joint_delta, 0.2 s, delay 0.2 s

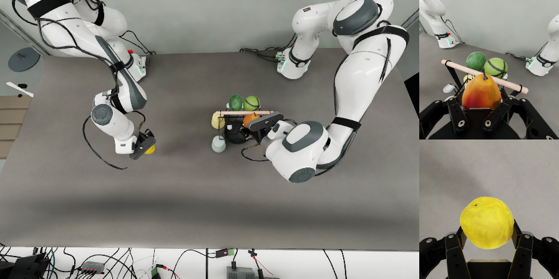R joints 17 18 3 -123 0 141 -25, 533 -321 109, -1 2 -100, 72 -69 -2, 64. L joints 10 53 -48 -72 -4 76 120, 461 190 238, -77 -23 -60, -35 93 9, 88. Camera 797 35 936, -34 -4 -94, 0 100 -4

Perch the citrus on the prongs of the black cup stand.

R461545603653706349335459 L480504495614492409461500
